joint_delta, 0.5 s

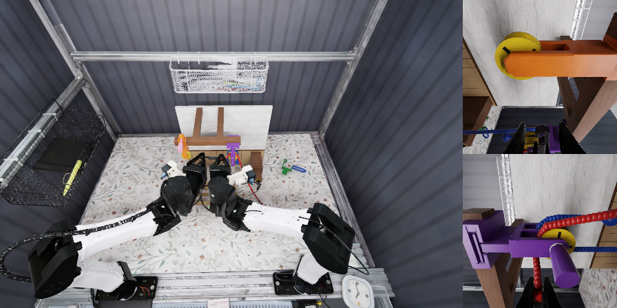R joints 59 90 55 37 60 89, 342 -30 300, 100 -4 0, 0 0 -100, 8. L joints -52 80 47 32 -37 -90, 339 36 300, 97 -26 0, 0 0 100, 31. Camera -131 -53 891, 64 -2 -77, -2 -100 0

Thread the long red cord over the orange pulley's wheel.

R500500500500500500492 L495397424477507503505
